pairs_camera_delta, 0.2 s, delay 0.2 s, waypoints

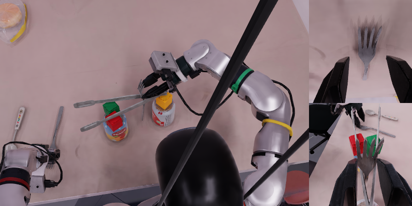R -27 -29 839, -83 49 26, -35 -82 46, 24. L -292 140 931, 3 5 100, -100 -3 3, 46. Camera 906, 0 -49 -87

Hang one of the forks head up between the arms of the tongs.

R: position x=+4 y=-1 z=+6 rotation rx=+0.3 ry=+0.3 rz=+0.5 grip=-23 | L: position x=-1 y=+3 z=+15 rotation rx=+0.2 ry=-0.5 rz=+0.1 grip=-1
